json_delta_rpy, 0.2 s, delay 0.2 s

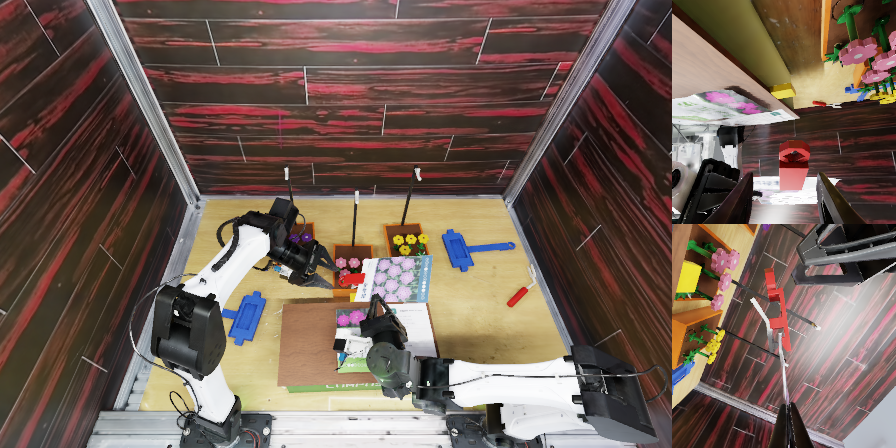R 219 -34 237, 99 12 -11, 4 48 87, 3. L 294 69 204, -15 -77 -62, 96 -25 9, 47. Camera -116 53 914, 63 0 -78, 0 -100 0

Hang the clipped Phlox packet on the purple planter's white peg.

{"right": {"grip": 0.00}, "left": {"position": {"x": -0.3, "y": -2.2, "z": -3.0}}}
